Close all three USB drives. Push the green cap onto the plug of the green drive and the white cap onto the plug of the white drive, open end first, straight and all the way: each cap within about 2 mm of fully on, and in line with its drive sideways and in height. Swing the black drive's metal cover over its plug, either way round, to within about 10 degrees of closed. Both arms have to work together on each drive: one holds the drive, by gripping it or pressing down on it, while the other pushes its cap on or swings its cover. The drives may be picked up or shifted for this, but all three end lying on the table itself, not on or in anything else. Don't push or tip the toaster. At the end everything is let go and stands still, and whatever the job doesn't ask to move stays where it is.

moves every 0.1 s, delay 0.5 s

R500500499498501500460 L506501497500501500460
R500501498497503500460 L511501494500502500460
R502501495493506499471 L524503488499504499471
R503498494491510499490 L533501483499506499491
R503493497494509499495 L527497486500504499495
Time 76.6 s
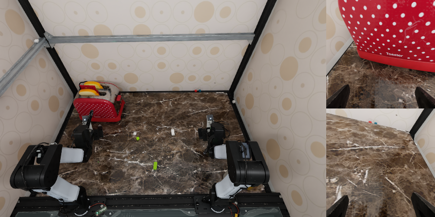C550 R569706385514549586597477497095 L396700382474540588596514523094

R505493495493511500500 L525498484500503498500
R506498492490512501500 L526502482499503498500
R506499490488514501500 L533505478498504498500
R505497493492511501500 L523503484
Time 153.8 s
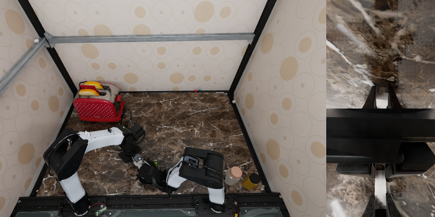C550 R466720331439556557568500573017 L460720338507599492569501572016

R500502502 L502500502
R499502502 L503500502
R499502502 L503500502
R499501502 L502500502
R500501502 L502500502
R500502502 L502500502
R500502502 L502500502
R499501502 L502500502
R500502502 L502500502
R500502502 L502500502
R499501502 L502500502
R499502502 L502500502
R500501502501501501530 L502500502501500500530
R500501502501501501530 L502500502501500500530
R499499501501500502518 L498498505502499501518
R498497499 L492496512504497503500
R498493498 L492492512504498503500
R498490498 L492489511504498503500
R498487498 L492487511504498503500
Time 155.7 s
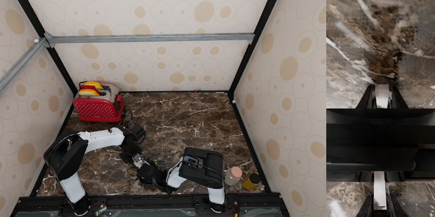C550 R466719332440555558569499572045 L463720335509599489571501570045

R498484499 L493485512504498503500
R498480499500500502500 L493485513505498502500
R497477500501502503500 L493486514506498502500
R498473500501505504500 L493486514506498502500
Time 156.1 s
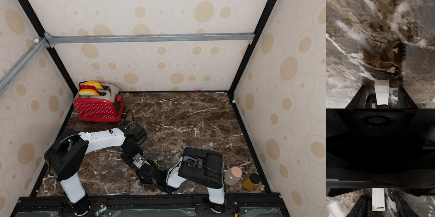C550 R466719332440555558569499572045 L463719335509599489571502570045

R498468502502507506500 L494485514506498502500
R499463503503511507500 L494483517507502502500
R498458504504514509500 L494481519507505501500
R497456504505515511500 L493479523507511501500
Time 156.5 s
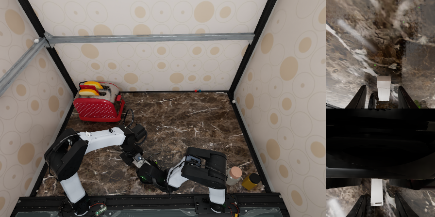C550 R468719331443559557569497572045 L463718335508599487571503570045

R499457506505517511500 L493478525506515501500
R501462507505517511500 L491478527506520502500
R501466507505518511500 L489481527505522503500
R501468506505518512500 L487487525503525504500
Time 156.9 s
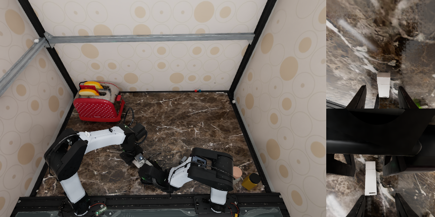C550 R472718330450562560573494568045 L463716335509599486573503568045

R501469505505518512500 L486490525503526505500
R500469505505518512500 L485493526503526505500
R501470505505518512500 L486494526504526505500
R501470505506517512500 L486496526504526504500
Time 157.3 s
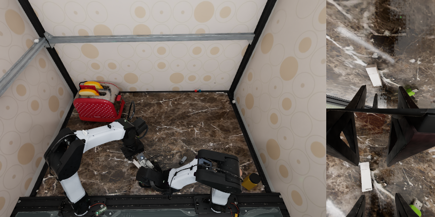C550 R475715330457562566580493559045 L466710339510599488583498556045

R502473505506517511500 L486497527504527504500
R503474504506517511500 L485497528504527505500
R502475504506518511500 L485497529505527505500
R503478504506518510500 L484498529505527505500
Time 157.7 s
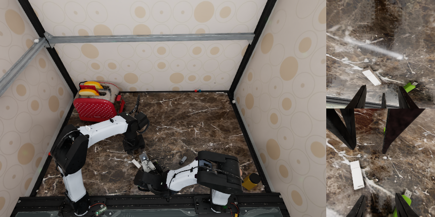C550 R479714330468561572588492546045 L466708344508599485595497530045

R504480503506517509500 L484498529505527505500
R506483503506517508500 L484498530505527505500
R506484502506517508500 L484498530505527505500
R505486502506517508500 L483497529505527505500
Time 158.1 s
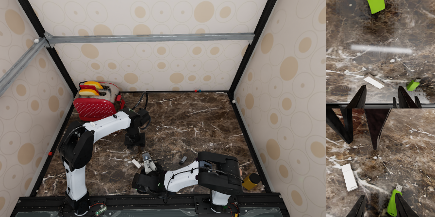C550 R482711331477560577594493533045 L467707349505598483600495503045

R505488502506516508500 L483497529505527505500
R506490502507516508500 L483497530505527506500
R506492502507515507500 L483498530505527506500
R503493502507513507500 L483499530505527506500
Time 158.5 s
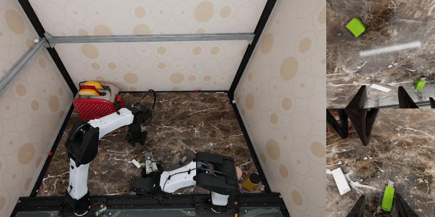C550 R485711331489559580598493519045 L468708354502598483597494476045

R501493502507511507500 L482500530505527506500
R497491502507508508500 L482502530505527505500
R494490502507505508500 L483503530505526505500
R491488503507503508500 L483502525504519505500
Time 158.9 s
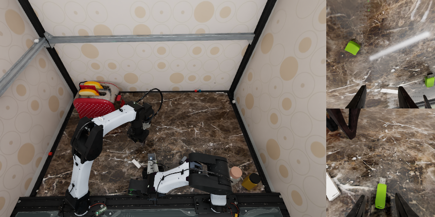C550 R489713330501559581600493504045 L468708359498599484587493450045

R489486503507501507500 L483502525505517505500
R489486503507501507500 L483502524505515505500
R488485503507500506500 L484503525505514505500
R488485503507500506500 L484502523505510505500
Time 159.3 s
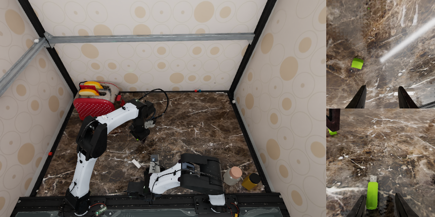C550 R492716330508558581600493495045 L468709363495599486570493429045

R488485503507500506500 L484502522505509505500
R490487503506500505500 L484502522505508505500
R494491503504500504500 L484502522506507505500
R497495502502500502500 L484502521506505505500
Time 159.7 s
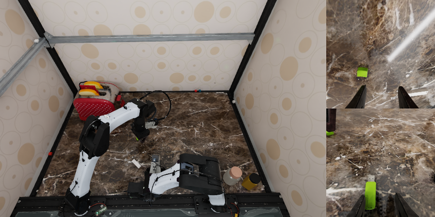C550 R493716330509558581600494493045 L468711366493599487556493418045

R498497501 L484502520506503505500
R498498500 L485502519506501504500
R498498500 L485502519506500504500
R498498500 L485501519506499504500
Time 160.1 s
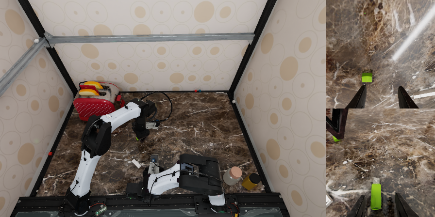C550 R490713331507554584600498493045 L468712368491599488548494412045

R498499500 L485501518505498504500
R498499500 L485501517505498505500
L485501517505498505500
L487499515505498504500
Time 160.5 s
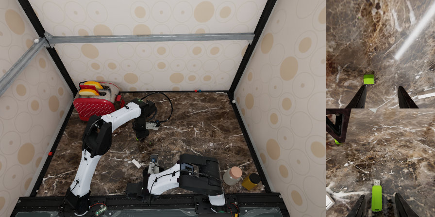C550 R490713331507553584600498493045 L468713368490599489544494410045

L492497512504499502500
L497497507503500501500
L501498503
hold
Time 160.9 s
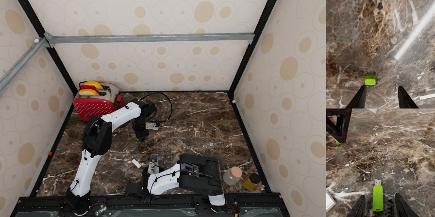C550 R490713331506553584600499493045 L466713369489599489545495411045

L502500499
L502500499
L502499499
L501500499
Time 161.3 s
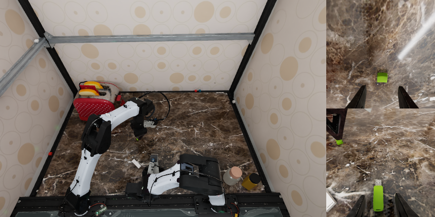C550 R490712331506553584600499493045 L464713373487599492546499411045

L501500498
hold
R500502499 L500502498
R499504498 L499504498500501500500
R499508498500501500500 L498508498
R498512497 L497512497499502501500
R499512497 L497510496
R500516497 L498510497
R501517497500502498500 L497512496
R501519497 L496514495
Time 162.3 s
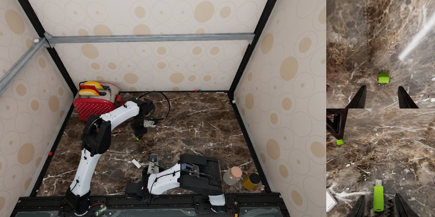C550 R489712331506553584600500493045 L464713373487599494545500411045

R501516497 L496512495499501501500
R503515497 L497511496
R503515498 L498510497
R503515498 L498508498
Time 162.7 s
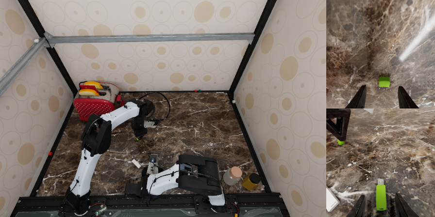C550 R489713331506553584600501493045 L464715373488599494545500410045

R503515498 L498507497
R504513498 L497507496
R504512498 L496507495
R505511498 L496506495
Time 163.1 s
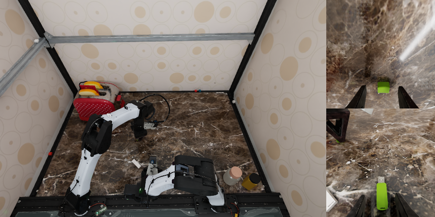C550 R488715331506553584600502491045 L464718373487599494544500410045

R505511498 L496506495
R505509498 L497505496
R504506499 L498503497
R503503499 L499502499
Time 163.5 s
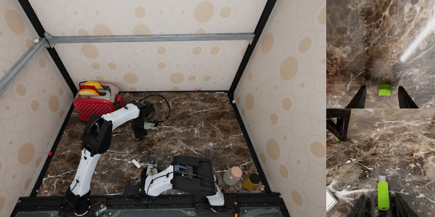C550 R488716331506553584600502491045 L464718373488599495544501410045

R503502500
R503502500
R502501500
hold
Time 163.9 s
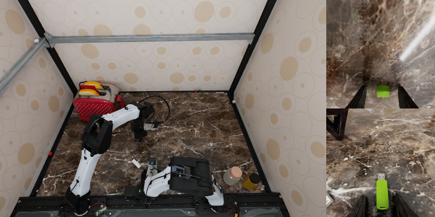C550 R488719330507553584600500491045 L463719372487599493544500410045

hold
hold
R501500500500500500465 L500500500500500500465
R500500500500500500465 L501500500500500500465
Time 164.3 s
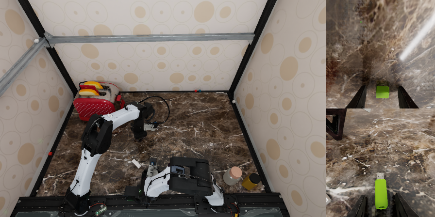C550 R489719330508553584600500491045 L463720372487599493544500410045

R500500500500500500481 L500500500500500500481
R500500500500500500493 L500500500500500500494
R500500500500500500493 L500499500500500500494
R500500500500500500493 L500500500500500500494
L500500500500500500504
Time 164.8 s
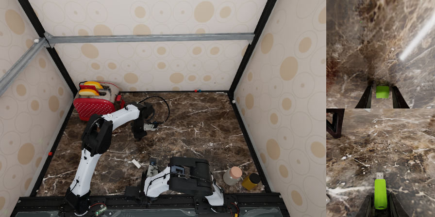C550 R489719330508553584600500491017 L463720372487599493544500410017

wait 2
L500499500
R500497500 L500497500
R500495500 L500495500
R500489500500499500490 L501488499500498500500
R500482500 L502482499500497500500
R500476500499496500504 L504475496500492500500
R500470501499493501500 L505472493500487499500
R500472501499490501500 L507472487500481500500
R499477501499488501500 L509472484500476500500
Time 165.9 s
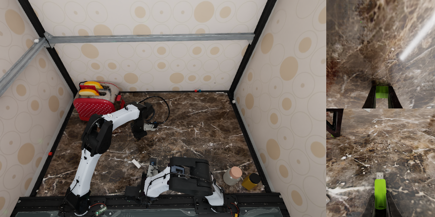C550 R489719330508553584600499491017 L463719372487599493544499410017

R497484502499487500490 L512472483501473498500
R495488502499486501490 L514473483501471497500
R493490502499485502504 L513474483502470497500
R492491502499485503500 L513474484503469497500
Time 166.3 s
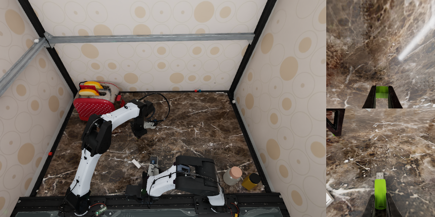C550 R490713330504553585600499495017 L463715372486599492551500414017

R491491503499485503500 L514475484504469497500
R489491504499485504490 L514478483503469497500
R489491504499485505490 L512482481502469497500
R488490503499485505504 L512484482502469497500
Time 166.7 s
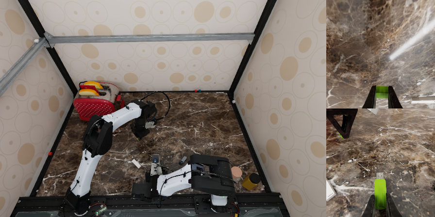C550 R492711329495554584600497509017 L466713367486598487570500428017

R488489503499485505500 L513484483502469497500
R487489503499484506500 L514483485503469496500
R488491503499484506500 L515483486504469496500
R487493502500484506500 L514484485504469497500
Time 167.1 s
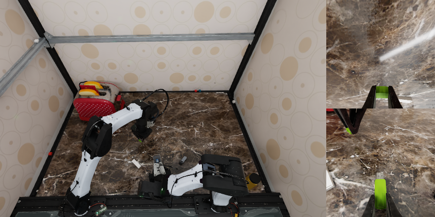C550 R494712330485555582597495522017 L470711363490598486586502450017

R485495501500484506500 L515484486504469497500
R485497502500484507500 L515485486504469497500
R485499502500486507490 L514486486503468496500
R484499502501488508504 L514488486503468496500
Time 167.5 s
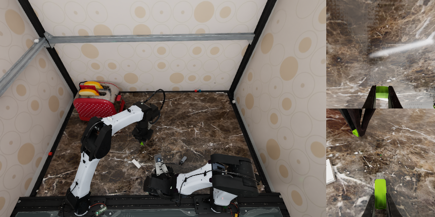C550 R495713330475557578594494534017 L472711358493598483597503475017

R481499502501491509500 L514491487504468496500
R483502502501494508500 L515494487504469497500
R485501502501496508500 L516497487504470497500
R488502501501496506500 L516498488504471496500
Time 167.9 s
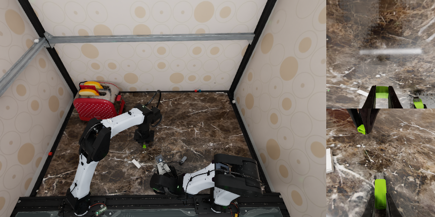C550 R496717330467560573589493545017 L476711354496599484600504502017

R491502500500496504500 L514499489503476496500
R494503500499496503500 L513498491503481496500
R496503499498497501500 L512495494504486495500
R496503499498497501500 L510494495503490496500
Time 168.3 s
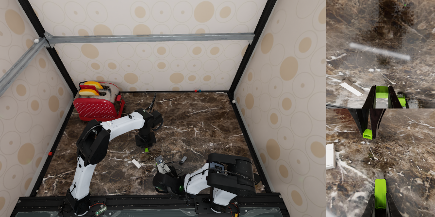C550 R493719330461557572587496549017 L479713350499599485596505529017

R497503498498497500500 L509493495503493496500
R497503498498497500500 L509492496503495496500
R497503498498497500500 L507493495502496496500
R497503498498497500500 L506493494502497497500
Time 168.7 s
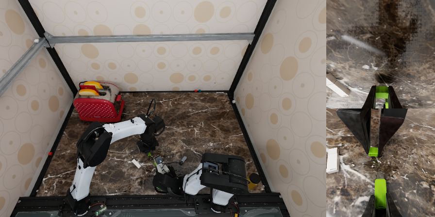C550 R492719330459555573587499550017 L481718346501599486589505546017

R497503498498497500500 L505495494502497497500
R498502498498497500500 L505495495501498497500
R499502498 L504495495501498497500
R500502498 L504496495
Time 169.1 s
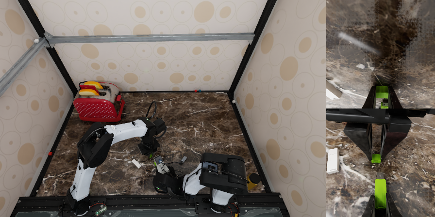C550 R492719331459555573587499550017 L483719345503599487587504549017

R500502498 L503496495
R501502498 L503496495
R501502498 L503496495
R501502498 L503496495
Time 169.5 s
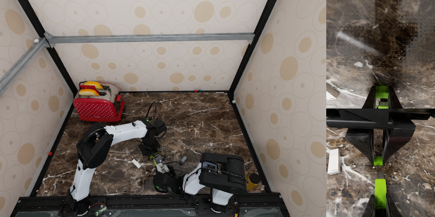C550 R491719331458555572586500551017 L484719345504599488586503550017

R501502498 L503496495
R501502498 L503496495
R501502498 L502496497
R501502498 L501496498
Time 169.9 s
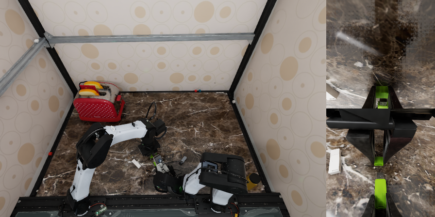C550 R491719331457555572586500551017 L484720345504599488586502551017

R501502499 L500496498
L500496499
L500496500
L500496501
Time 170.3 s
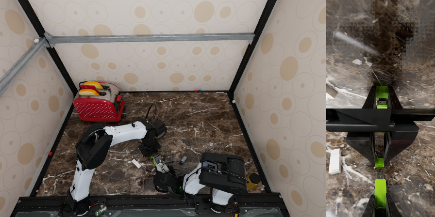C550 R491719331457555571586500551017 L484720344505599489586501551017

L499496501
L499497501
L499498501
hold
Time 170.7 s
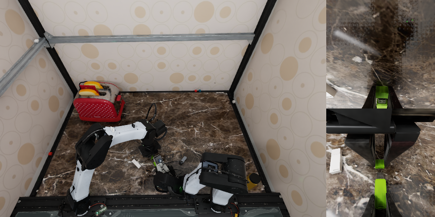C550 R491719330457555571586501552017 L485720343506599488586501552017

hold
hold
hold
hold
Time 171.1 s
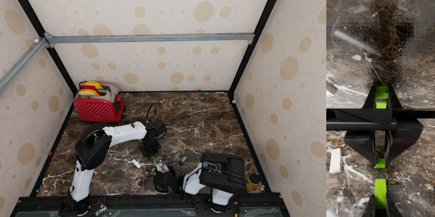C550 R491719330457555571586501552017 L485719343507599489586500552017

hold
R500501500500500499490 L501500500
L502501499
R500502500500500499504 L503502498
L503502497
L504503496
L504503496
R500502500500500499490 L504503496
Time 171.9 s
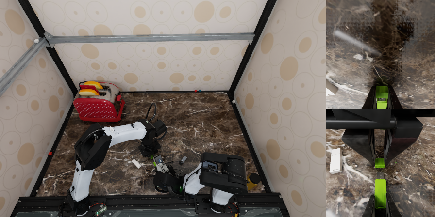C550 R491719330456555571586501552017 L485719343506599488586501552017

L503503497
R501502500500500500504 L502504498
L502504498
L502504498
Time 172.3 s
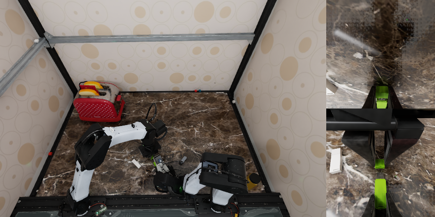C550 R491719330456555571586501552017 L485719343506599488586501552017

R501501500500500499490 L502503499
L502503499
R501501500500500499504 L502502500
R500501500 L501502500
